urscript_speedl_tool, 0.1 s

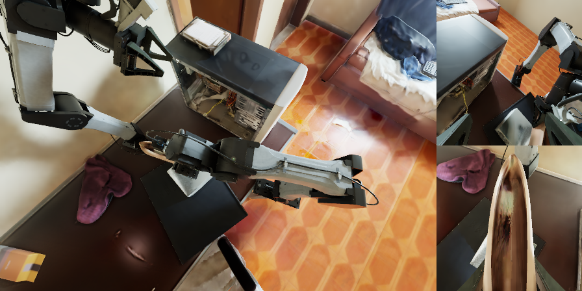R -131 486 126, -63 74 23, 32 -2 95, 44. L -139 293 312, 86 46 -23, -5 -36 -93, 83. Camera 767, -2 95 33, 100 2 0

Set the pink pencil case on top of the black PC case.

speedl(in_tool([-0.016, 0.105, -0.101, -0.10, 0.00, 0.05]), a=5) # right
rq_move(255) # right
speedl(in_tool([-0.014, 0.039, 0.015, -0.10, -0.06, 0.36]), a=5) # left
rq_move(29) # left
